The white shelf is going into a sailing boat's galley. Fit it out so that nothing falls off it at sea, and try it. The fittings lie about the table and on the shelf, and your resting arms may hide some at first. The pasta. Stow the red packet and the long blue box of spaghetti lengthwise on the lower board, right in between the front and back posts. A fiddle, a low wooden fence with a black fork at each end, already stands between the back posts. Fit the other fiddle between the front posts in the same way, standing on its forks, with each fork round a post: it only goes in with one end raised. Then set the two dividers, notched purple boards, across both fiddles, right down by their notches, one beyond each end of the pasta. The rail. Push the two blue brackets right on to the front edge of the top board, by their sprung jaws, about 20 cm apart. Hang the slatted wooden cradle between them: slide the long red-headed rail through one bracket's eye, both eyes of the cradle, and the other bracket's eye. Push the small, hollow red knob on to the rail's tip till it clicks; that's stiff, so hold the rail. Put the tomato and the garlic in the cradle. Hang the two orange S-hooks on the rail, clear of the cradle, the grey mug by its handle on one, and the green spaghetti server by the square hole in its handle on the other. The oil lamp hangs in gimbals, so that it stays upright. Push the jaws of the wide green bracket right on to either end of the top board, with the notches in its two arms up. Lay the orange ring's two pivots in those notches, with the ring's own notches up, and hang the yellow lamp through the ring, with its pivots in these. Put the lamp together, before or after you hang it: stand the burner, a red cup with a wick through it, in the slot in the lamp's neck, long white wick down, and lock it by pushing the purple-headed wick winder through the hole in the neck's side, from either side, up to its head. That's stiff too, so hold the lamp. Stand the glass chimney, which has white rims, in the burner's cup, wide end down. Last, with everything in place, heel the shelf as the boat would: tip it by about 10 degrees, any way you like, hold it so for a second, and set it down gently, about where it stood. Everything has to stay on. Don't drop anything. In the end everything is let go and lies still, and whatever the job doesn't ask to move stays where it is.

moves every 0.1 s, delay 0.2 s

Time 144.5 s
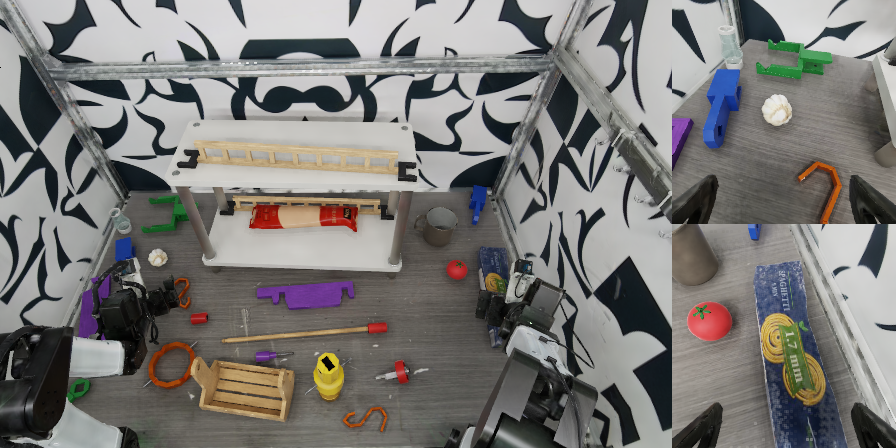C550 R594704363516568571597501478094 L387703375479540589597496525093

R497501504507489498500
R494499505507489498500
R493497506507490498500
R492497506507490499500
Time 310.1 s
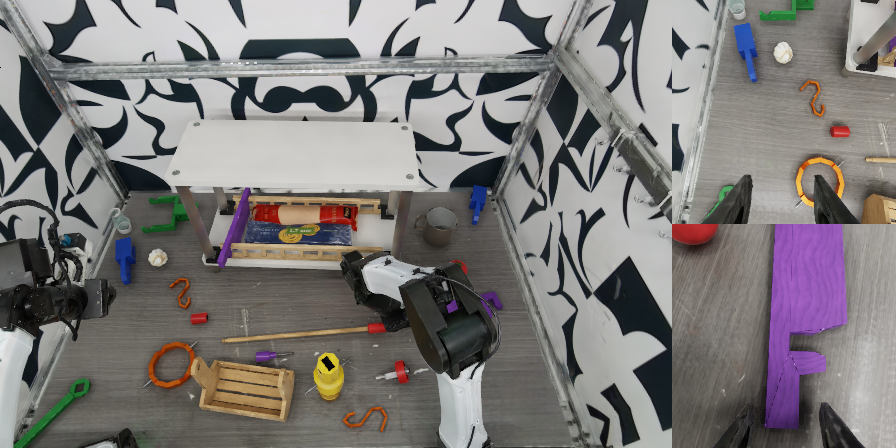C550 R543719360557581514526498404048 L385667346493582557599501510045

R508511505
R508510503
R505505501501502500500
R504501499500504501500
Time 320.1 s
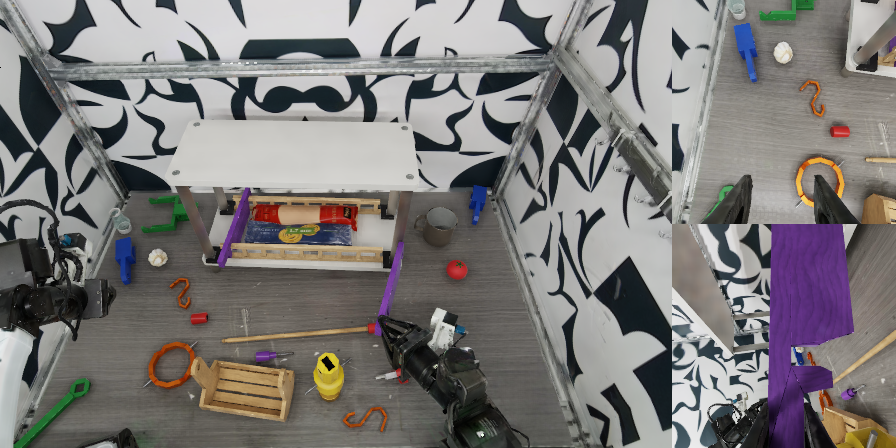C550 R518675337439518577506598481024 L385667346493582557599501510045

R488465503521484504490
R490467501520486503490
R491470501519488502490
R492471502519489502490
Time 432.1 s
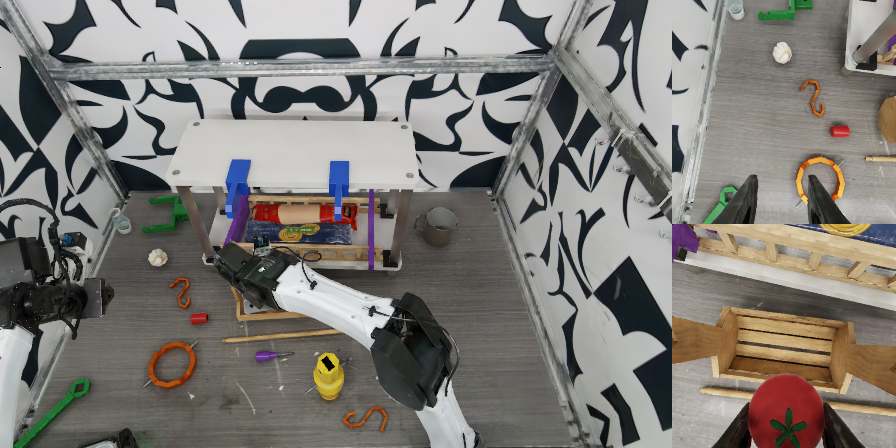C550 R462689360490587548597499522049 L385667347493582557600501509036

R485502517502494501500
R487502515502495502500
R488502513502496502500
R489502513502496502500
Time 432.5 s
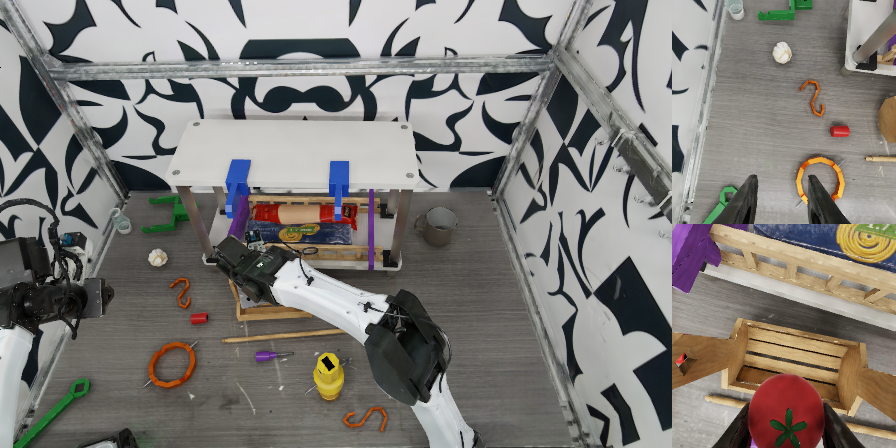C550 R459689364486586549596499528049 L385667347493582557600501509036

R488502514502496502500
R489502513502497502500
R491502511
R492502509
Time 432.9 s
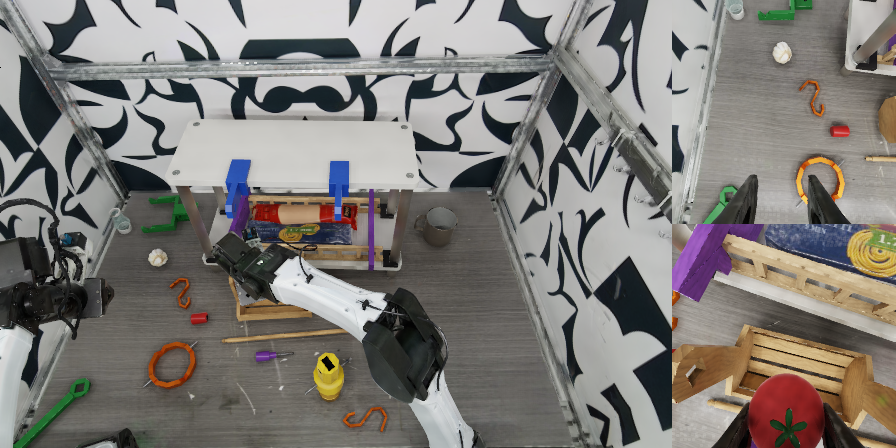C550 R457689366484585550595500532049 L385667347493582557600501509036

R493502507
R494502507
R495502507
R495502507
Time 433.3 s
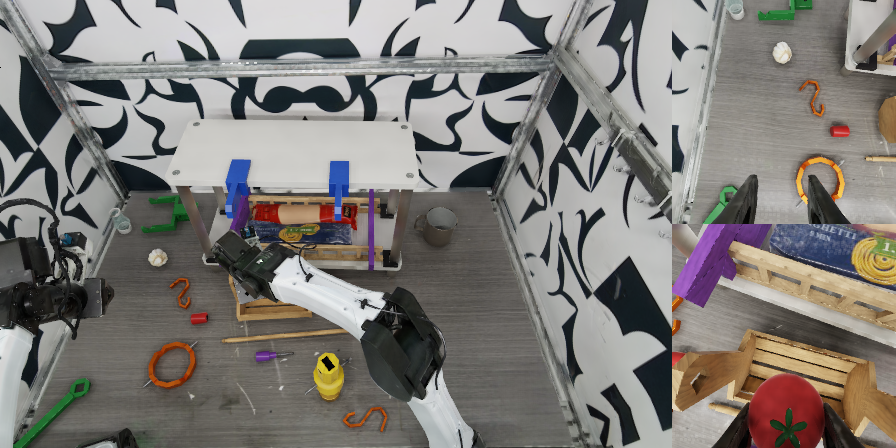C550 R457689367483585550595500532049 L385667347493582557600501509036

R495502506
R495502506
R495502507
R495502507
R495502507
R495502506
R495502506
R496502505
R497502505
R497502505
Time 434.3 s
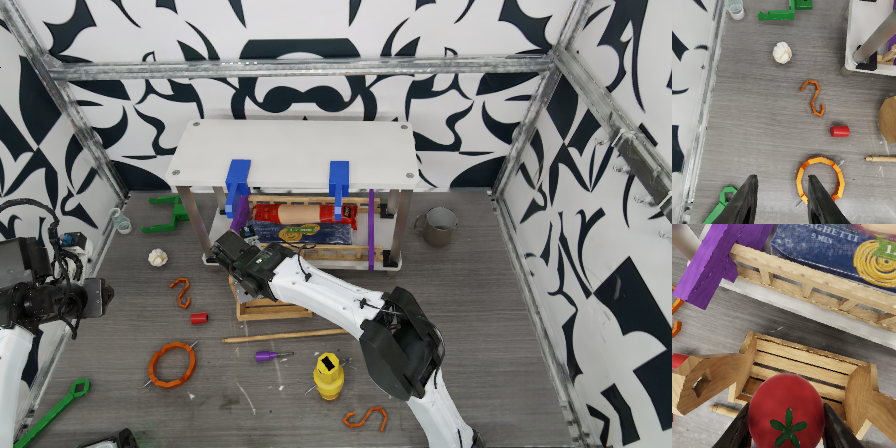C550 R456689367483585550595500533049 L385667347493582557600501509036

R497502505
R497502504
R497502504
R497501503
R498500503
R498500503
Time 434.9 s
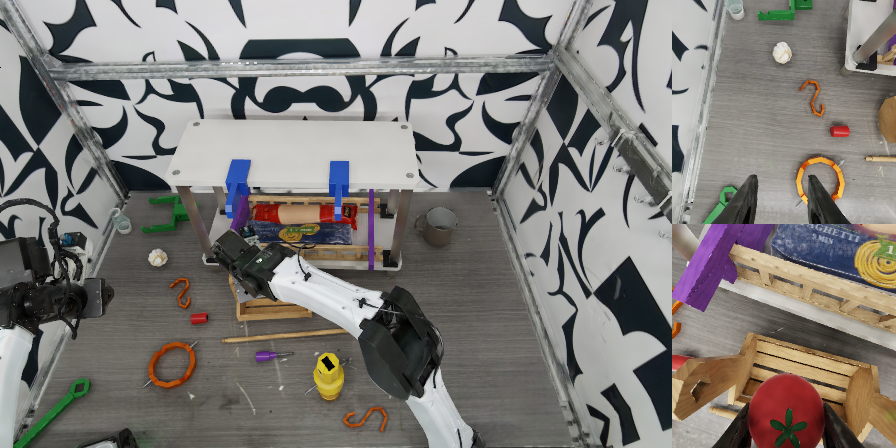C550 R456690367483585550595500533049 L385667347493582557600501509036

R498501502
R498501502
R498500502
R498500502
R498501502
R498501502
R498501502
R498501502
R498511502
R499521502
R500530501
R503538500500500498500
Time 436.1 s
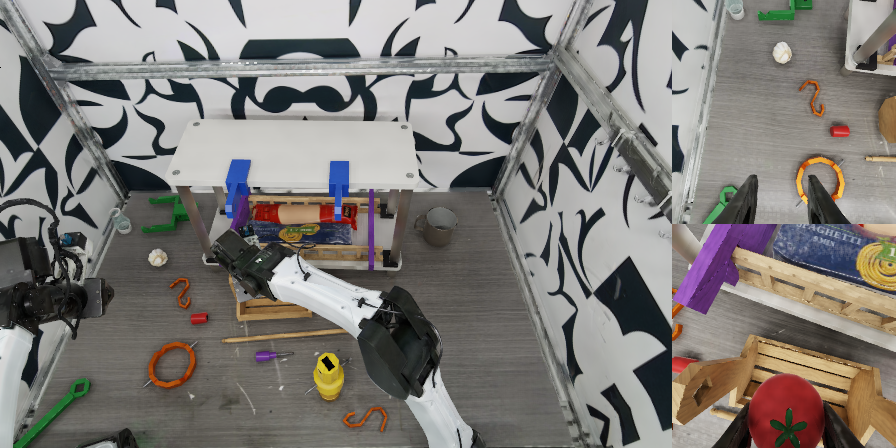C550 R455690368481584551595501533049 L385667347493582557600501509036

R501535501
R500531502
R500520502
R501517501
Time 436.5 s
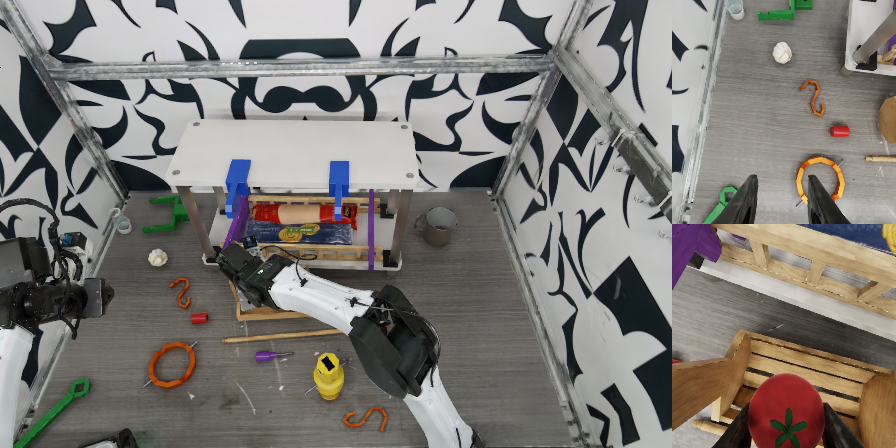C550 R456701368483585550594500533049 L385667347493582557600501509036

R501516501
R502518500
R504517499
R504516499
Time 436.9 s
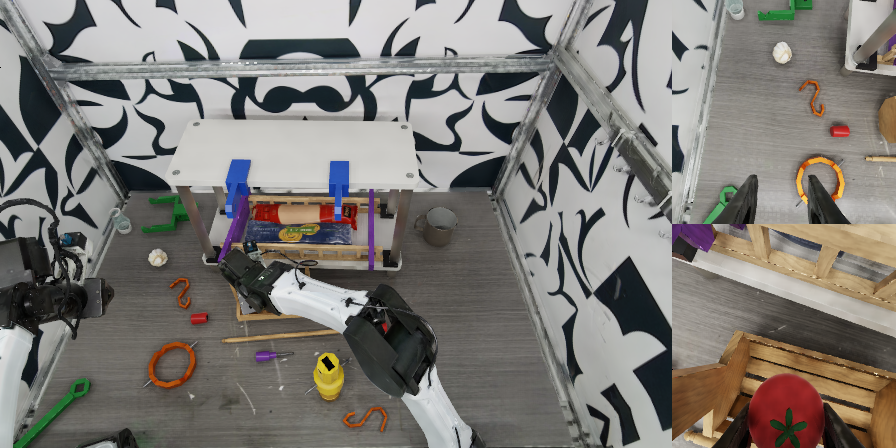C550 R455704368481584551594501533049 L385667347493582557600501509036

R504515499
R504516499
R505517498
R505518498
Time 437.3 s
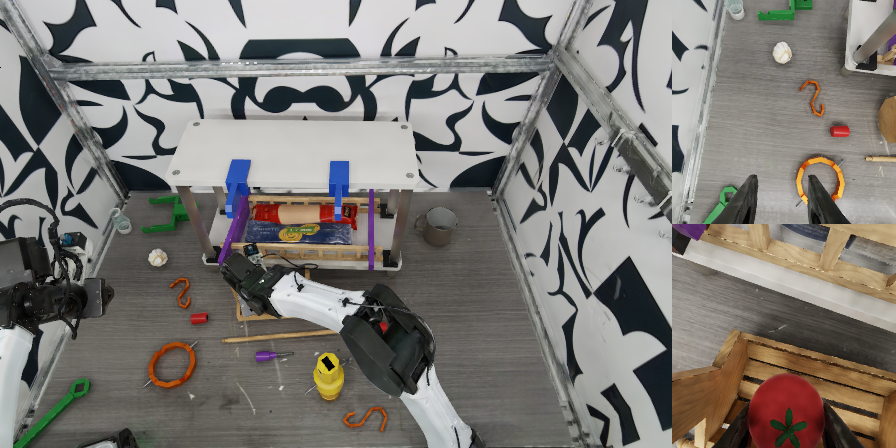C550 R455707369481584551594501533049 L385667347493582557600501509036

R505514499
R505511499
R505508499
R505508498
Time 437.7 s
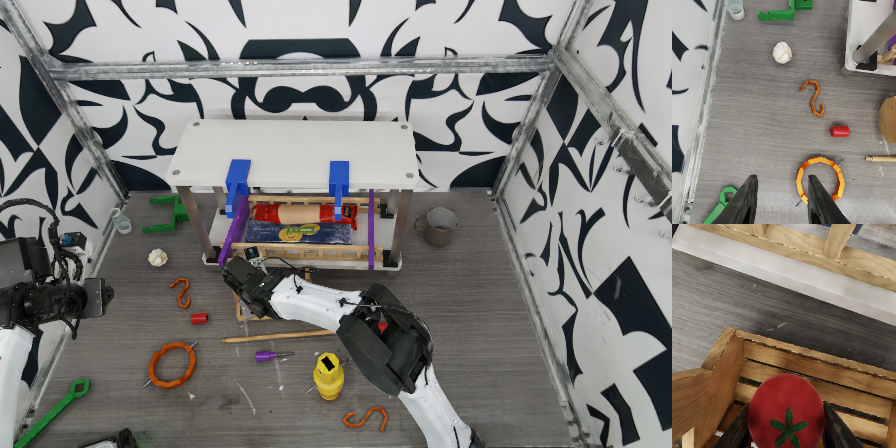C550 R455709369481584551594501533049 L385667347493582557600501509036

R506508498
R506508498
R506508497
R506508497
R506508497
R506508498
R506508498
R505507498
R504505499
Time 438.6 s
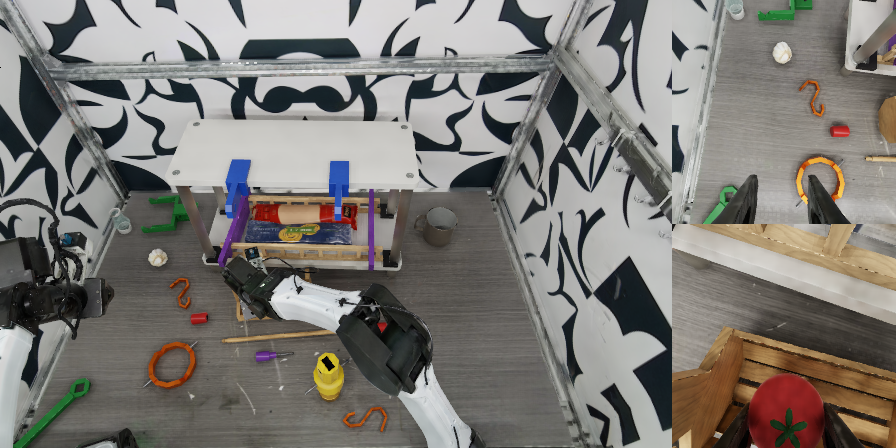C550 R455710368482584551594501533049 L385667347493582557600501509036

R504505499
R504505499
R504505499
R504505499
R504505499
R503503499
R502502500
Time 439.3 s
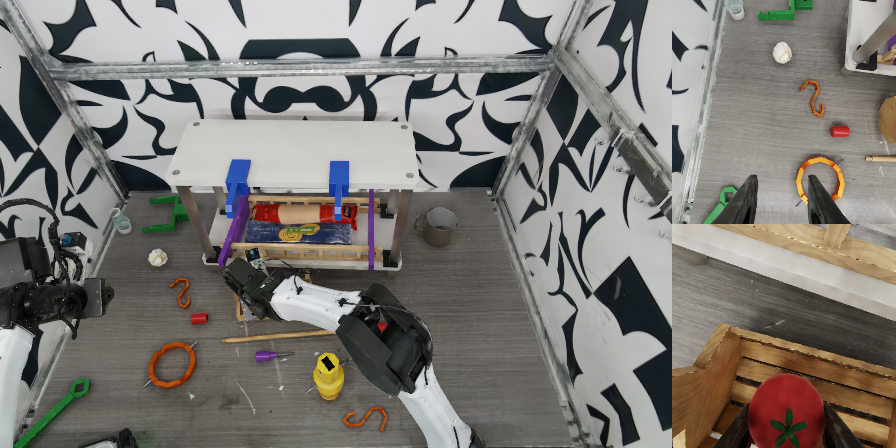C550 R455711368482584551594500533049 L385667347493582557600501509036

hold
hold
R501500501501501500514
R501500501501501500514
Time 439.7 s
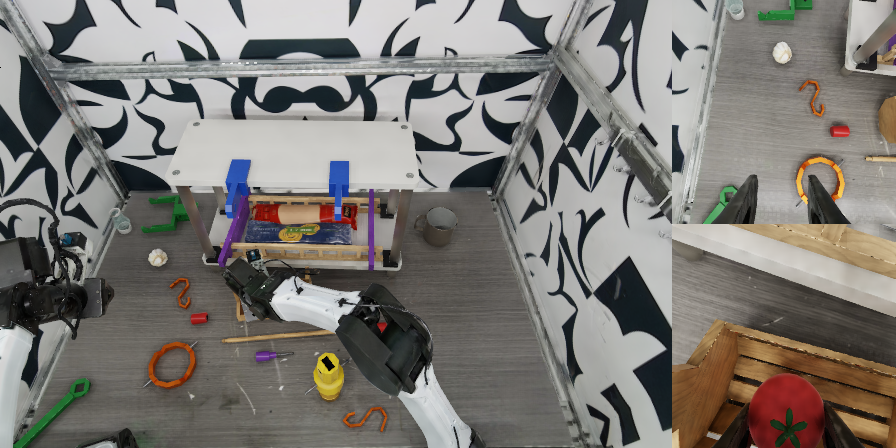C550 R456711368482584551594500533049 L385667347493582557600501509036

R501500501501501499509
hold
hold
hold
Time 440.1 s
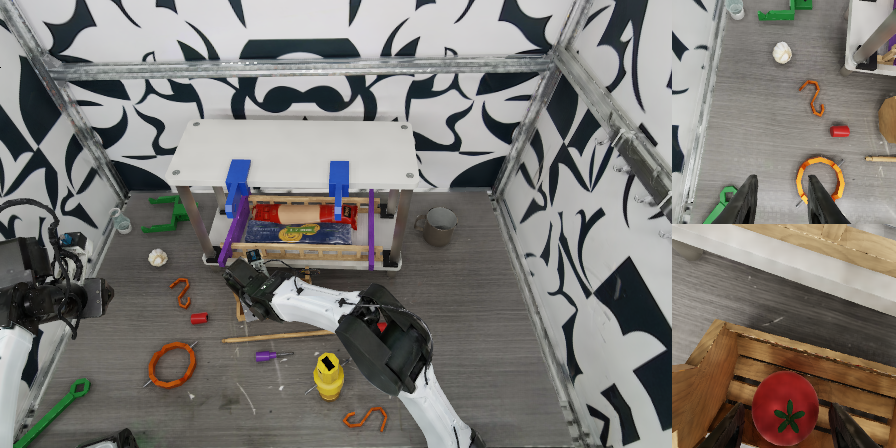C550 R456711368482584551594500533062 L385667347493582557600501509036

hold
hold
hold
hold
hold
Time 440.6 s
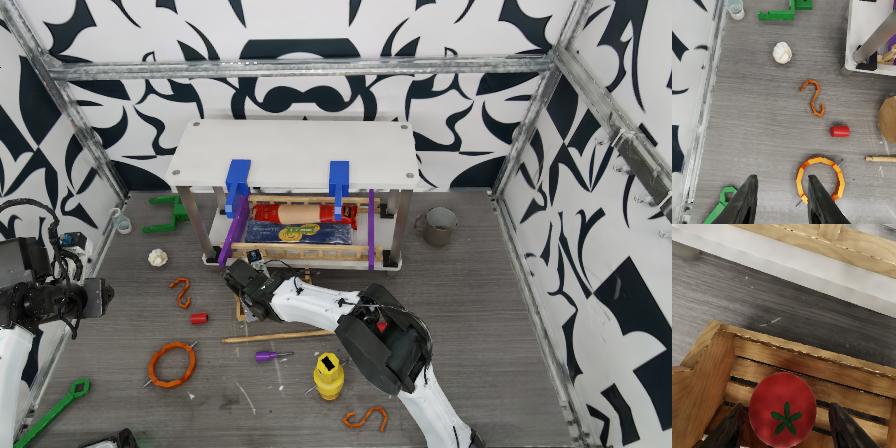C550 R456711368483584551595499532062 L385667347493582557600501509036

hold
R500488497 L499509512499497499508
R502477494 L498517524498494499508
R502469493 L497524532497491498500
R503460491 L495529536496489498508
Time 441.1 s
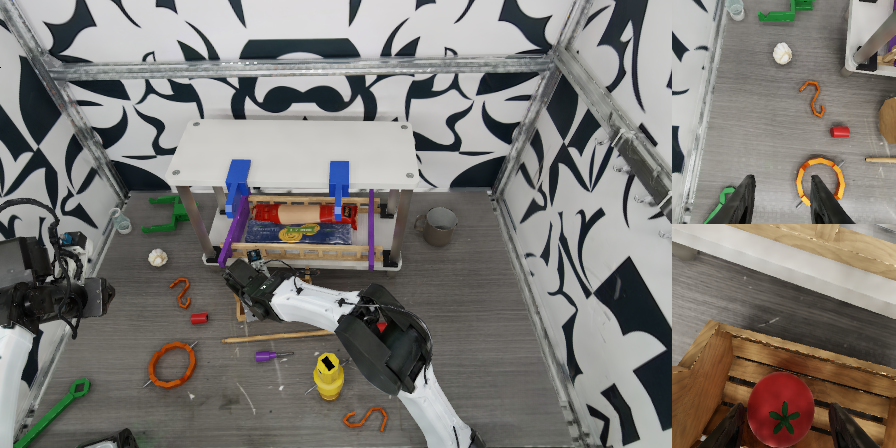C550 R457711368485585551595498532062 L386668349493582557599502510044

R502451489501500503500 L494529537497487498508
R501446489501500504500 L493527536498487498500
R504445487502501504500 L494526537498487498508
R508448483502502504500 L493524539499487499508
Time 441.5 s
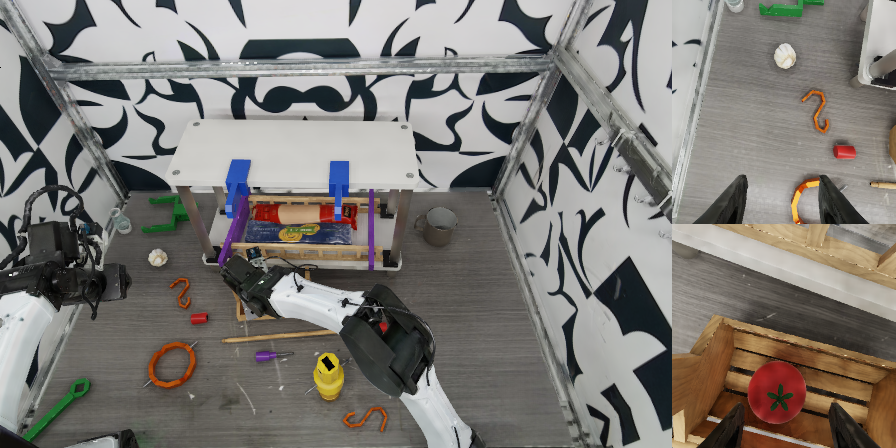C550 R457704366486585550595497532062 L385678360490586551598500518051

R512454481502502502500 L494521539499488499500
R521460476502504502500 L494519539500488499508
R530466474503506502500 L494519537499487499508
R539471470503508502500 L494521537499487499500
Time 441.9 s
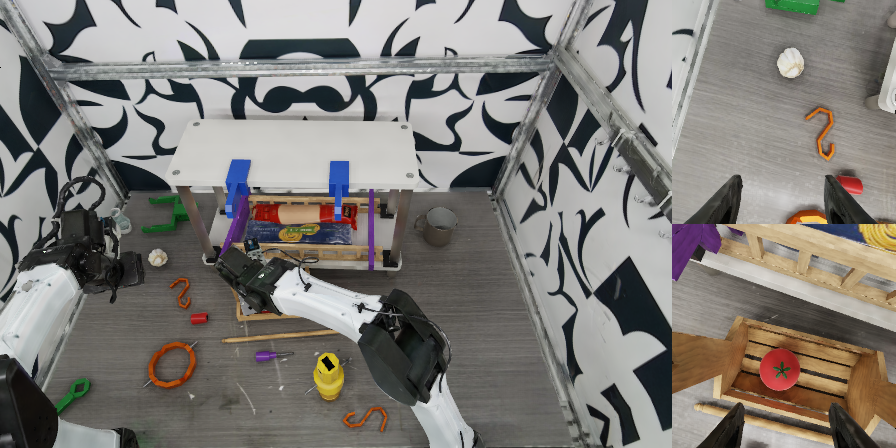C550 R459693363485584552595498531062 L384686371487588546596500527062

R542474472502509502500 L495524537498487499508
R543476476502509502500 L495525536497487499508
R544478479502509502500 L495525535497488499500
R532485485502506501500 L496517523498490500500
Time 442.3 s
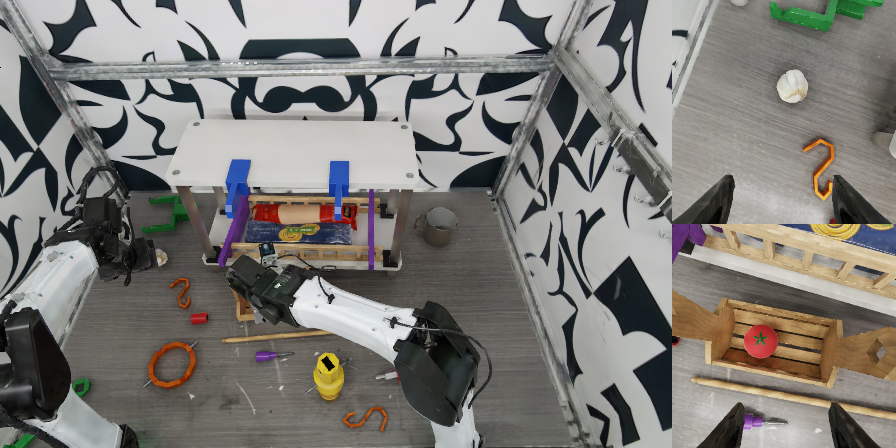C550 R471686355489583554597498524062 L383693383484589542593499537074

R534487487501506501500 L496519521498490500508
R538488489501506501500 L496521523497490500508
R547488487500507501500 L496526530496489499500
R537487491501506501500 L497524519495491499500
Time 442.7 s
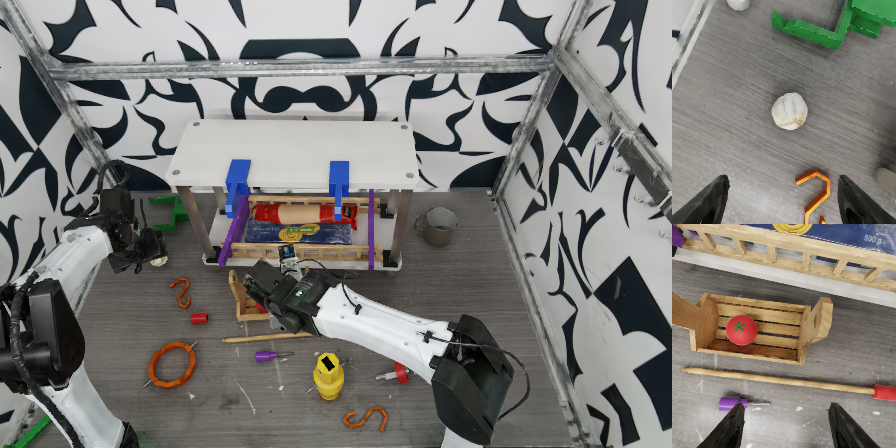C550 R480683350491583555598498519062 L382698392481589540590499545081

R537487494501506501500 L499517505495494500500
R540491494500505500500 L500509495496496500500
R550493492499506499500 L500505495496497501500
R539492493499504500500 L500505495497498501500
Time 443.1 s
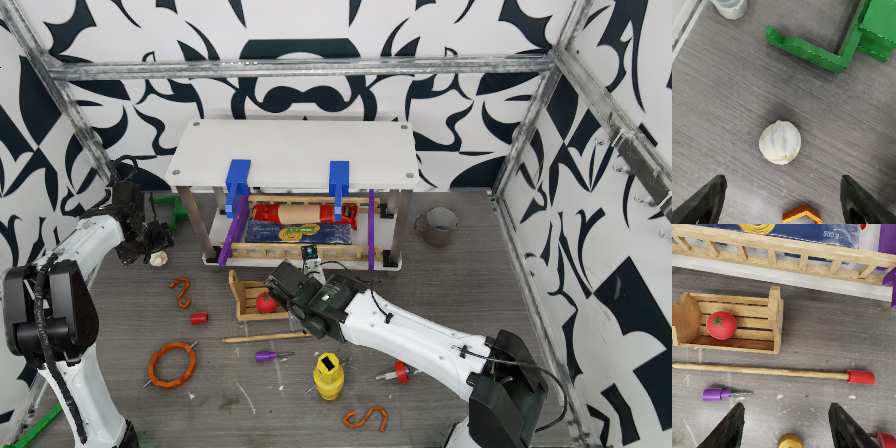C550 R491680348494582556599498513062 L381703398480590538587499549081

R536492493499502500500 L500505495497498501500
R538496494498502500500 L500506495496498500500
R546498493497502499500 L500506495496498500500
R533497492 L500507495496498500500
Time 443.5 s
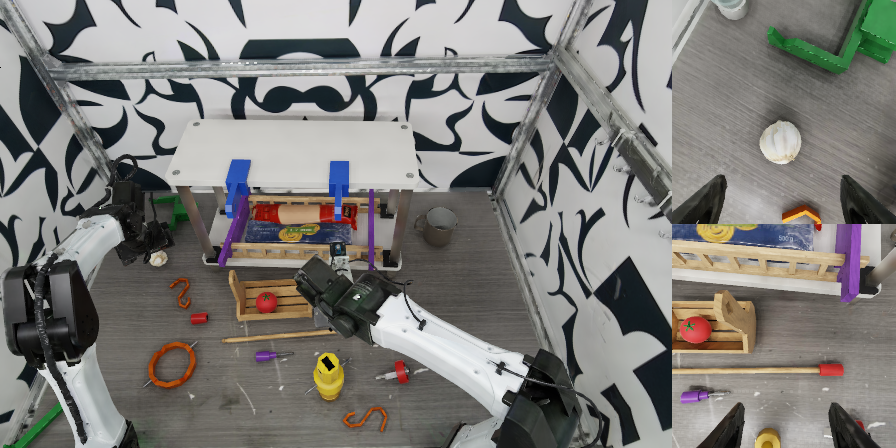C550 R503677349498582557600498506062 L381702398480590538587499550081

R531497492497499501500 L500507494496498501500
R533499492497499501500 L500508494496498500500
R543500493496500500500 L500508494496498500500
R531498492497499501500 L500508494496498500500
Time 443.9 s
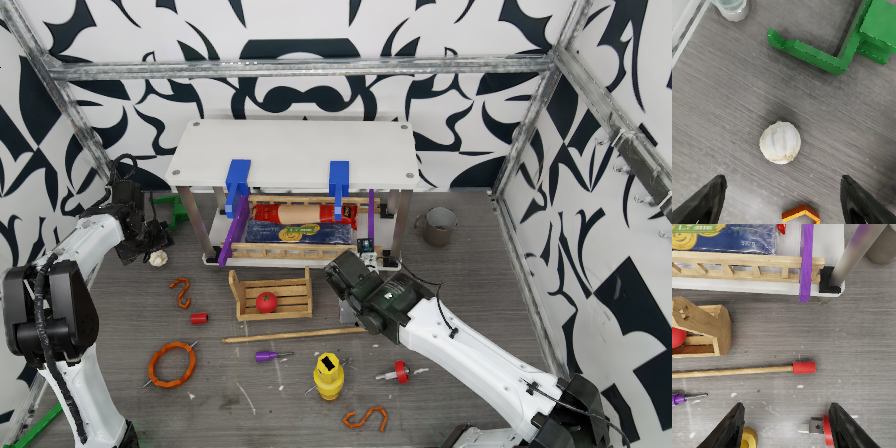C550 R515675349501582557600498502062 L381702398479590538587499550081

R528498492497497501500 L500508494496498500500
R530500493497497501500 L500508494496498500500
R539500493497498501500 L500508495497499501500
R527500493498497501500 L500507496497499501500
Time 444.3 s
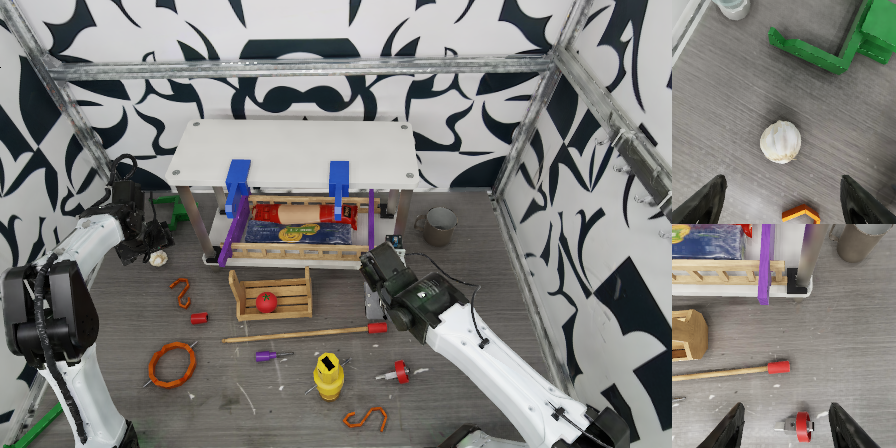C550 R527673349503583556600498498062 L381702398479590537586499550081

R524499492498496501500 L501506497
R526500493498495501500 L501505497
R537499495498497501500 L500504498
R525499494499496502500 L500504498
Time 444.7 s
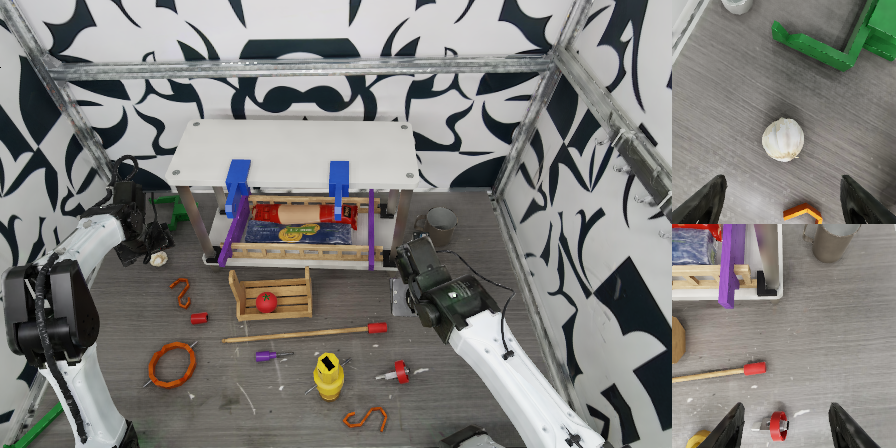C550 R539672350506583556600497494062 L381703397479591536586500551081

R521498494500494502500 L500504499
R522498495500494502500 L500504499
R530497495501496502500 L500504499
R521497495501495502500 L500503499
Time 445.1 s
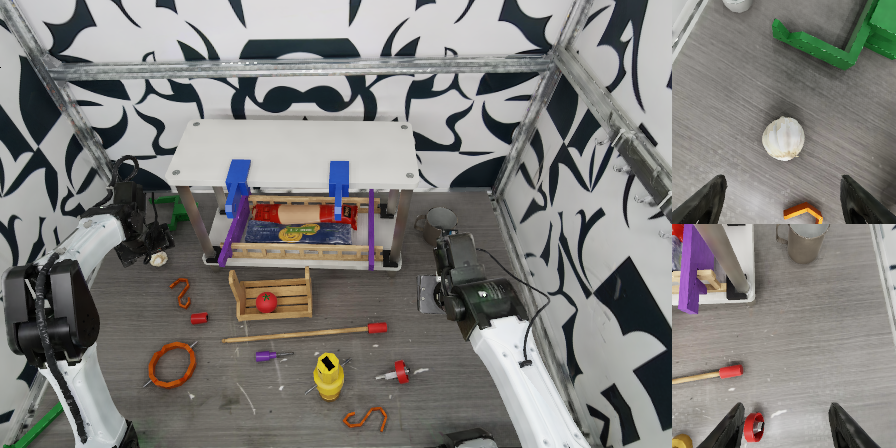C550 R552670350508583555599496491062 L381703397479591536586500551081

R513497496501493503500 L500503499
R509496497502493503500 L500503499
R509495498502494503500 L500503499
R507494499503494503500 L500503499
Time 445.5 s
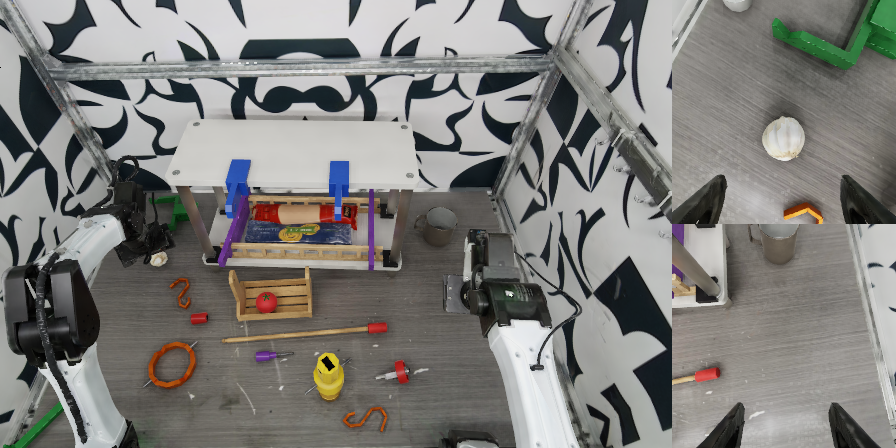C550 R562670349510583555599496488062 L381703397479591536586500551081

R503493500503494503500 L500503499
R501492500503495503500 L500502499
R500492501504495503500
R501492501504495503500
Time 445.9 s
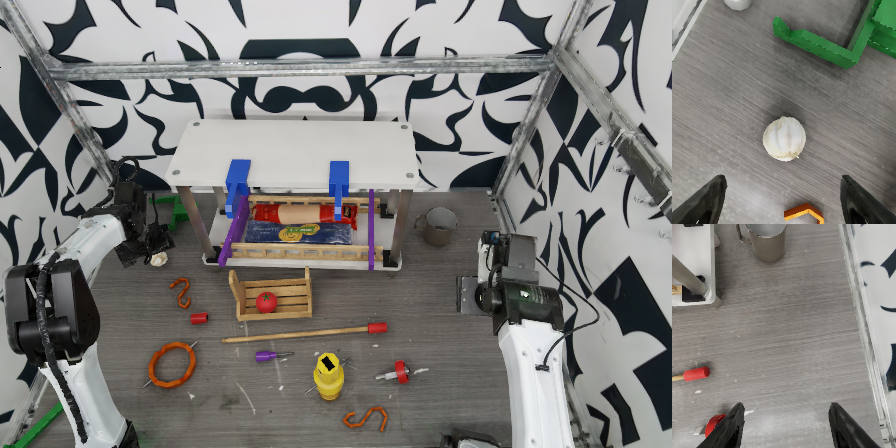C550 R567670348510583555599496489062 L381704397478591535586501551081

R501493502503496503500
R501493502503496503500
R497493503503496503500
R495493502503496503500
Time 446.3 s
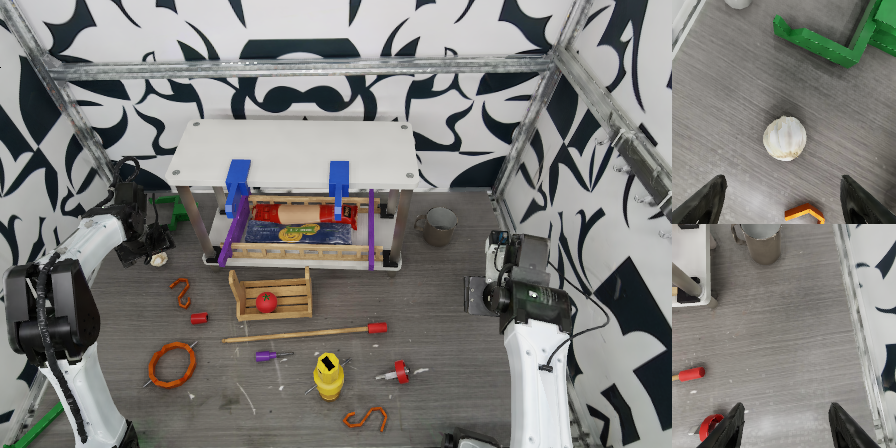C550 R570669348509583555599496489062 L381704397478591535586501551081

R493494502503496503500
R493494501503496503500
R493494501503496503500
R493494501503497503500
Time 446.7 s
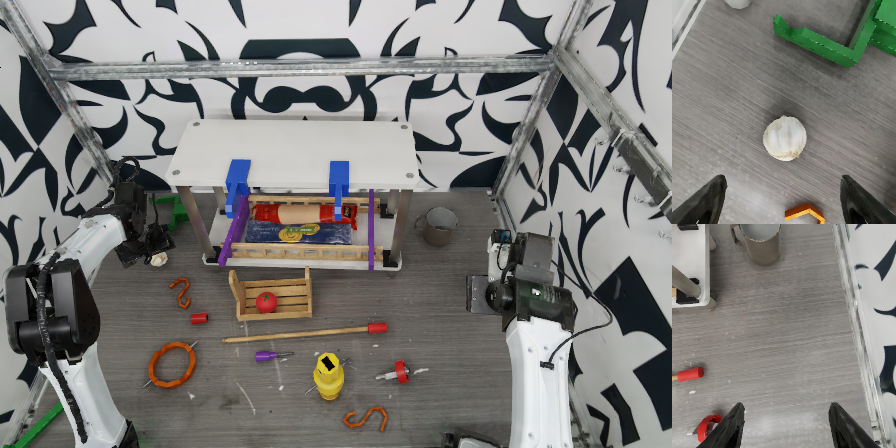C550 R570669348509583555599496489062 L381704397478591535586501551081

R493495501503497503500
R493494501503497503500
R494494501503497503500
R494494501503497503500
R493494501503497503500
R493494501503497502500
R493494501503497502500
R493494501503497503500
R494494501503497503500 L500499505502501500500
R493494501504497502500 L499498510505502500500
R493494501504497502500 L498504513505502500500
R493494501503497502500 L497511515505502500500
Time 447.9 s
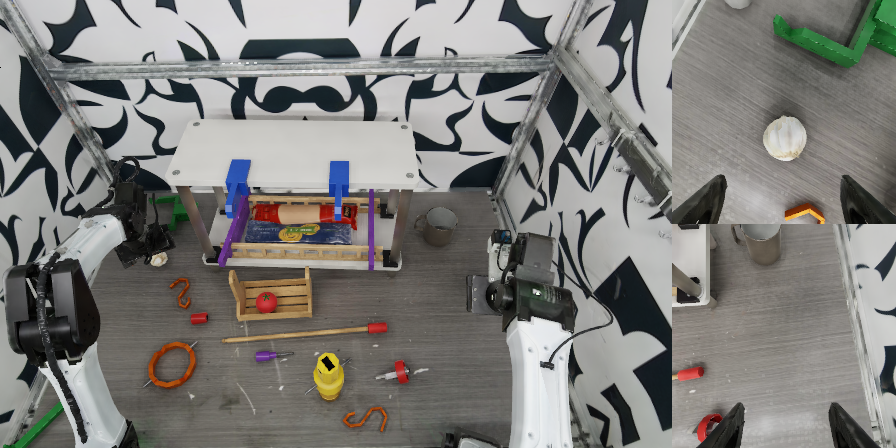C550 R570669348509583555599496490062 L381704397478591535586501551081

R493494501503497503500 L496519513503502500500
R493494501504497503500 L495522511
R494494501504497503500 L495522510
R493494502503497502500 L496521509
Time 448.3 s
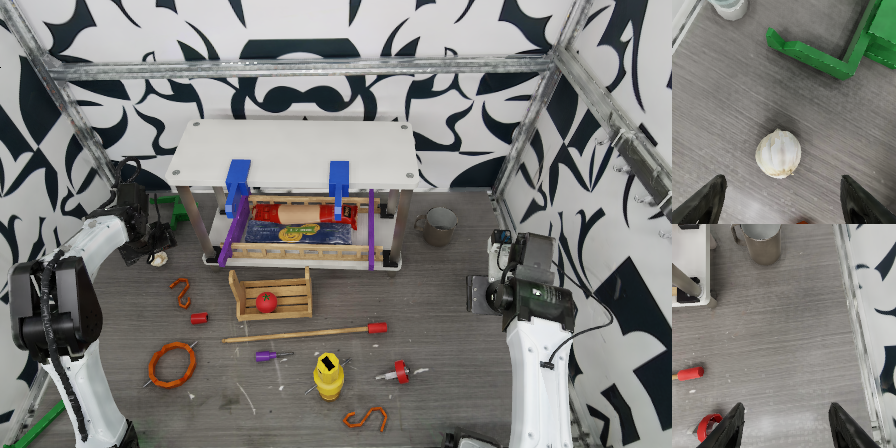C550 R570669348509583555599496490062 L380707401478590538586500551081

R493494501503497502500 L497515507
R493494501503497502500 L496514506
R494494501503497502500 L496513506
R494494501503497502500 L496514505
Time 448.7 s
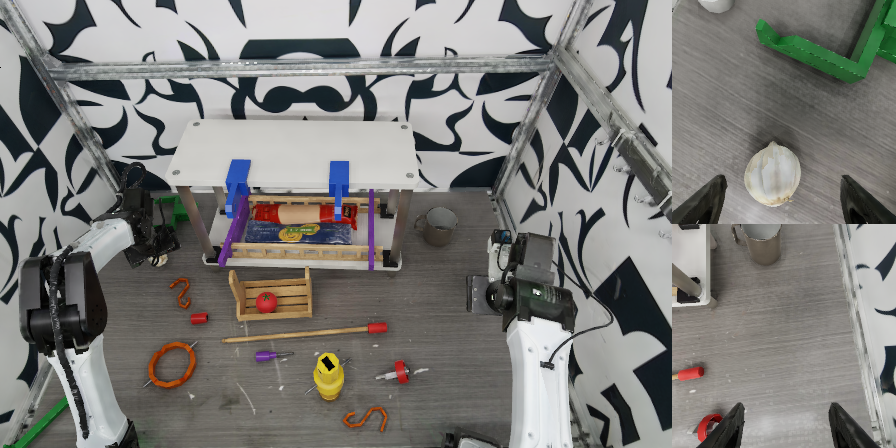C550 R570669348509583555599496490062 L380712403478590539586500550081

R494494501503497502500 L496513504
R494494501503497502500 L496509500500501499500
R493494501503497502500 L497507496498500499500
R494494501503497502500 L498506493497500499500
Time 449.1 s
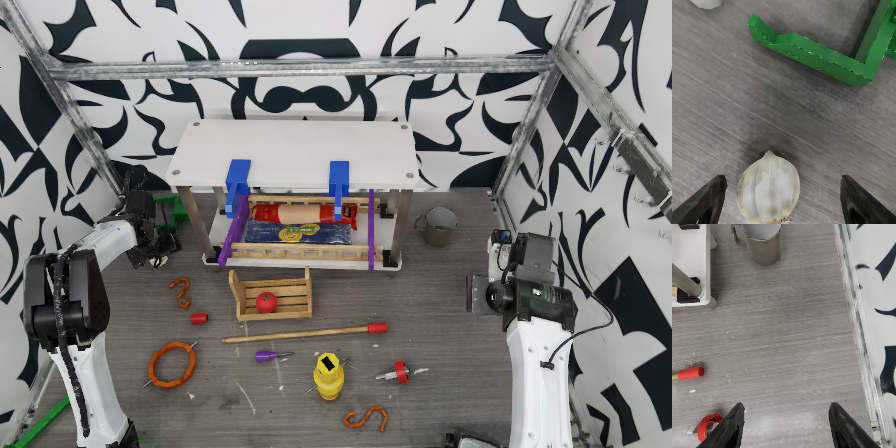C550 R570669348508583555599497490062 L380715404478590539586500550081

R494494501503498502500 L498506491496499498500
R494494501503498502500 L498506492496499498500
R494494501503498502500 L498505494497499499500
R495494501503498502500 L497504496
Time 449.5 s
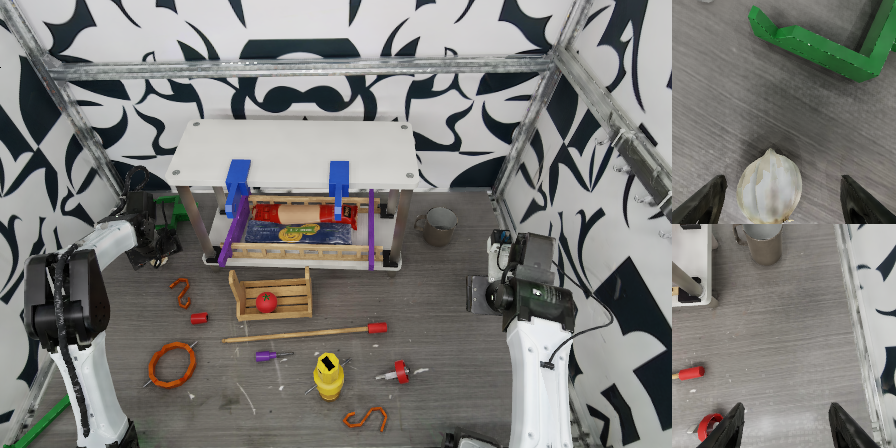C550 R570669348508583555599497490062 L380716403478590536586501550081

R495494501503498502500 L497503498
R495495501503498502500 L497503498
R496495501503498501500 L497503499
R496495501503498501500 L497503499
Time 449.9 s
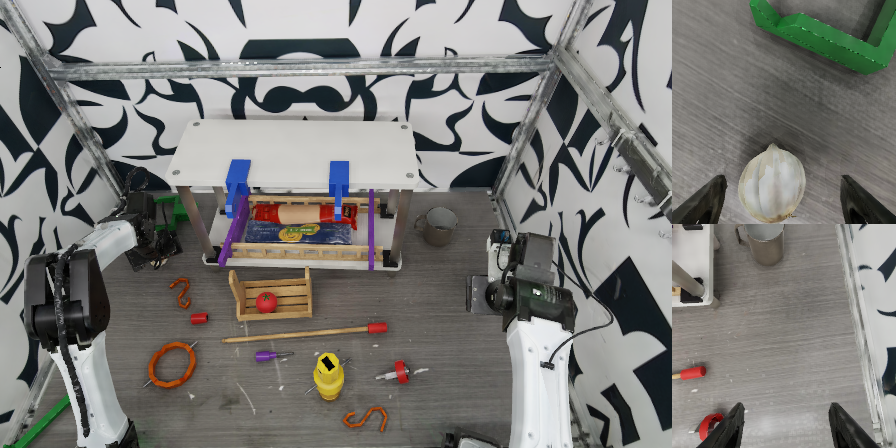C550 R570669348507583555600497491062 L380716402478591536586501550081

R496495501503498501500 L497502499
R496495501503498501500 L497502499
R496495501503499501500 L497502499
R496495501503499501500 L497502499
R497495501503499501500 L497502499
R498495500503499501500 L497502499
R497495500503499501500 L497502499
R497495501503498501500 L497502499
R497496501503498501500 L497502499
R497496501 L497502499
R497496501 L498502499
R497496501
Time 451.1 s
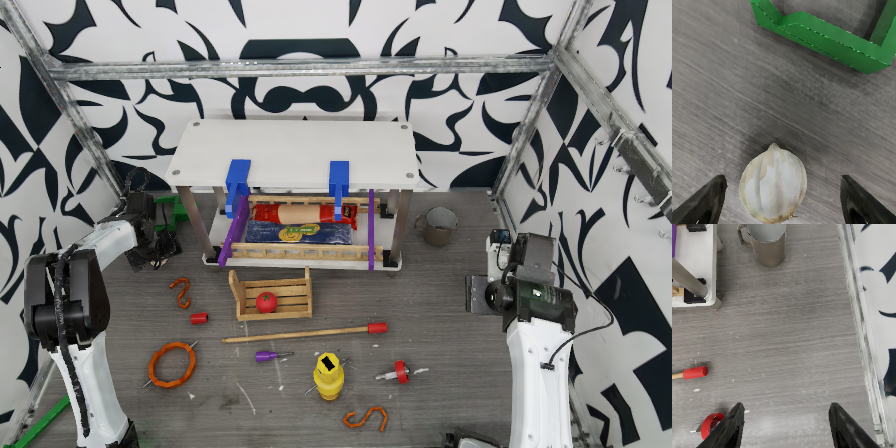C550 R569668348507583556600498491062 L380716402478591535586501551081

R498496501
R498496501
R498496501
R498496501 L501501500500501499495
R498496501 L501501500500501499495
R498497501 L501501500500500499492
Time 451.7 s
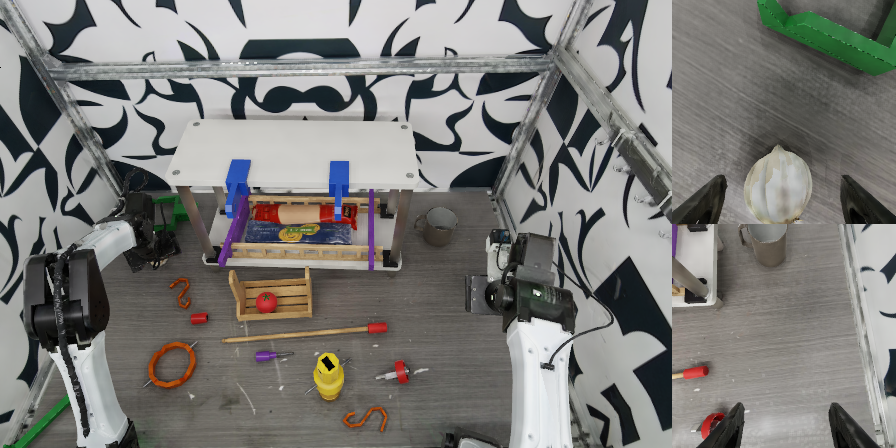C550 R569668348506583556600498492062 L379716402478591535586501551080

R499498501 L501501500500500499492
L501500500500500499492
L501500500500500499492
L501500500500500499492
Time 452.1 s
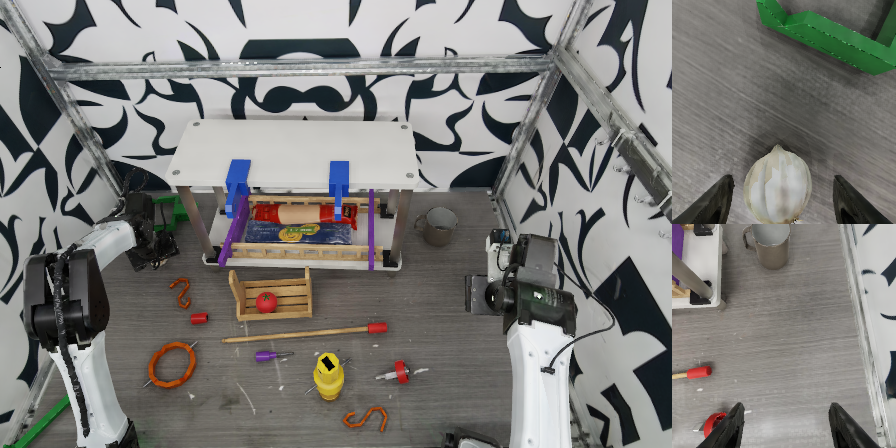C550 R569667348505582557600499492062 L379717402478591535586501551068

L501500500500500500492
L501500500500500500492
L500500500500500500492
L500500500500500500492
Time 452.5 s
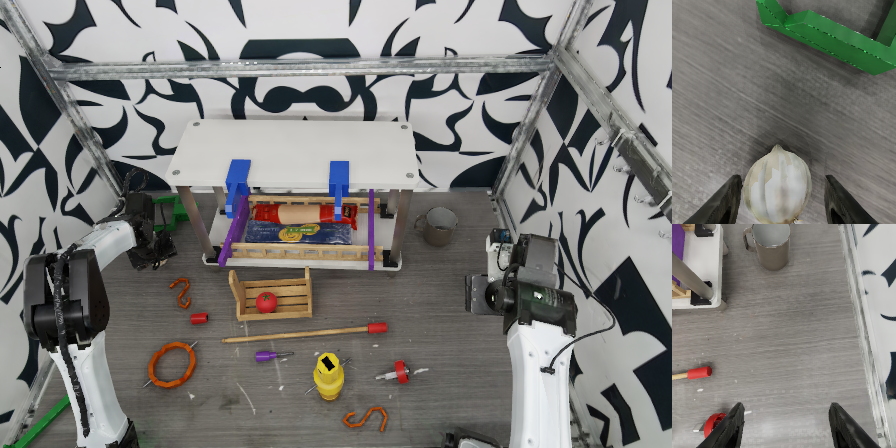C550 R569667348505581558600499493062 L379717402478591535586501551056

L500500500500500500492
L500500500500500500492
R499502499 L500500500500500500492
R499502499 L500500500500500500492
